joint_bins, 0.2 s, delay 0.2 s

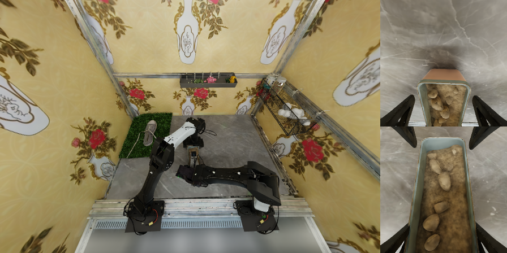R joints 70 109 69 -36 35 64, 217 29 54, 62 0 -79, 4 -100 3, 81. L joints -38 134 122 -81 3 -38, 348 33 73, -7 0 -100, 3 -100 0, 92. Camera -51 52 789, 64 0 -77, -1 -100 -1

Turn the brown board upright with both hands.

127 127 128 128 127 128 205 137 76 56 178 126 169 255
